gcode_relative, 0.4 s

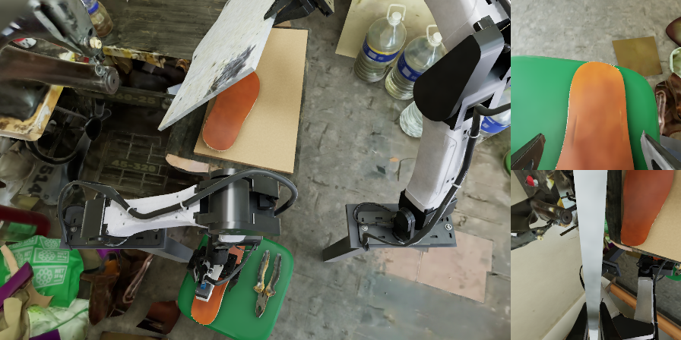R 318 -24 280, -16 72 -68, -33 -68 -65, 9. L -107 127 -216, -67 18 -72, 26 97 1, 91. Camera -117 2 716, 34 1 -94, 0 -100 -1

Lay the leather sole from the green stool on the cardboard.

T1 G91 G1 X0.2 Y-0.5 Z0.0 A0.0 B0.0 C0.0 S0.0
T2 G91 G1 X-0.7 Y0.3 Z0.4 A0.1 B0.0 C0.2 S91.8
